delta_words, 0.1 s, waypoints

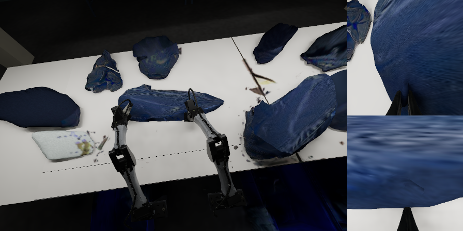R 64 947 443, -12 95 31, 99 11 3, 0. L -438 925 504, -23 64 73, 75 60 -29, 11. Camera 967, -5 89 45, 100 6 0

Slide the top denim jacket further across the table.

R down 3 away 12 tipaway 3 L right 0 close 11
